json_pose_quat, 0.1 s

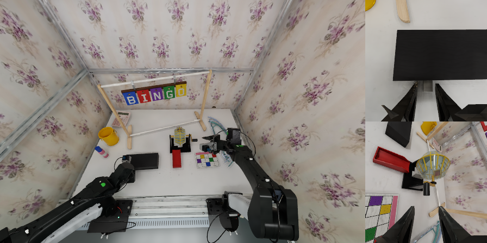R 308 -200 165, 49 72 -50, 69 3 72, 45. L 178 246 40, 58 3 -82, 5 -100 0, 34. Camera -56 -60 791, 64 -2 -77, -2 -100 1
{"right": {"position": [0.308, -0.200, 0.165], "rotation": [0.004, 0.481, 0.719, 0.501], "gripper": 0.045}, "left": {"position": [0.178, 0.246, 0.040], "rotation": [0.007, -0.953, -0.022, -0.302], "gripper": 0.034}}

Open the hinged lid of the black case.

{"left": {"position": [0.181, 0.244, 0.040], "rotation": [0.007, -0.951, -0.022, -0.308], "gripper": 0.028}}
